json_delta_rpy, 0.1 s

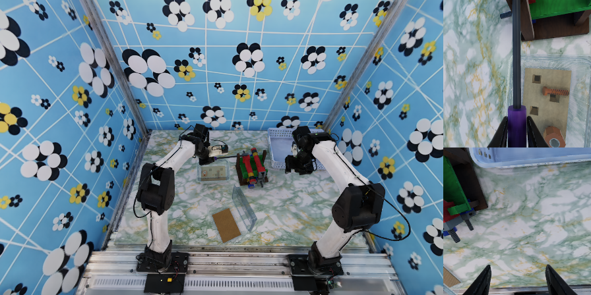R 337 -253 167, 8 2 -100, -9 -100 -2, 60. L 442 121 122, 30 -38 -87, -95 -14 -27, 17. Camera -124 65 896, 64 1 -77, 1 -100 0

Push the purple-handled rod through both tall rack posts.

{"left": {"position": {"x": 0.8, "y": -6.3, "z": -0.1}, "grip": 0.00}}
